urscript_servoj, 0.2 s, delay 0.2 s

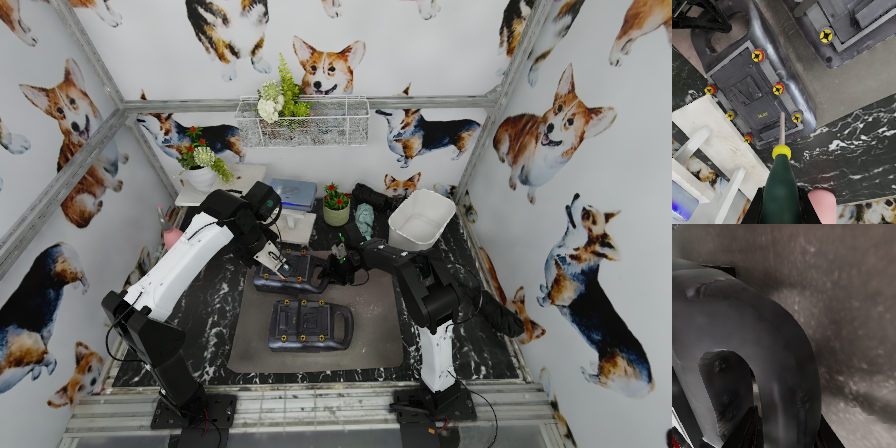R joints 25 115 74 -25 -35 39, 355 -25 39, 4 66 -75, -8 -74 -66, 32. L joints -32 103 114 -89 -5 98, 309 126 240, 22 -3 -97, -75 63 -19, 19. Camera -127 -58 880, 65 -1 -76, -2 -100 -1
servoj([0.4412, 2.0100, 1.2948, -0.4407, -0.6173, 0.6812]) # right
rq_move(166) # right
servoj([-0.5568, 1.7953, 1.9858, -1.5550, -0.0860, 1.7051]) # left
rq_move(201) # left

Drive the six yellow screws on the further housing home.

rq_move(255) # right
servoj([-0.5834, 1.8647, 2.0119, -1.5555, -0.0540, 1.5846]) # left
rq_move(255) # left
